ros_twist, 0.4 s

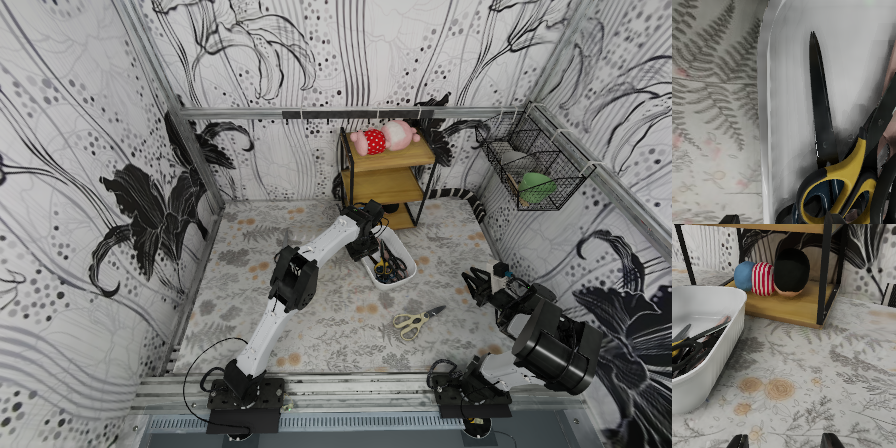R 293 -362 133, 87 47 -16, 48 -88 -2, 36. L 397 -41 89, 13 -20 -97, 35 -91 23, 37. Camera -128 62 893, 64 -1 -77, -1 -100 -1

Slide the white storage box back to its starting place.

right_twist: {linear: {x: 0.000, y: 0.000, z: 0.000}, angular: {x: 0.00, y: 0.00, z: 0.00}}
right_gripper: {position: 0.036}
left_twist: {linear: {x: 0.000, y: -0.001, z: 0.000}, angular: {x: -0.01, y: 0.00, z: 0.00}}
left_gripper: {position: 0.036}
